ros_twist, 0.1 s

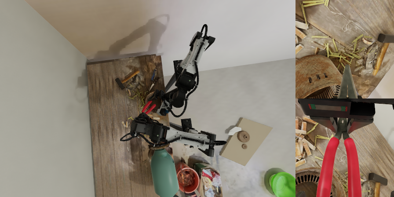R 265 32 268, 77 24 -59, 60 -59 53, 87. L 355 99 226, 30 -39 -87, 59 -64 49, 18. Camera 313 93 960, -1 -14 -99, -100 9 0

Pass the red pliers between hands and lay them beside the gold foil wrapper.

right_twist: {linear: {x: -0.016, y: -0.132, z: 0.012}, angular: {x: 0.25, y: 0.19, z: -0.28}}
right_gripper: {position: 0.088}
left_twist: {linear: {x: -0.062, y: 0.058, z: -0.031}, angular: {x: 0.22, y: 0.11, z: -0.30}}
left_gripper: {position: 0.000}
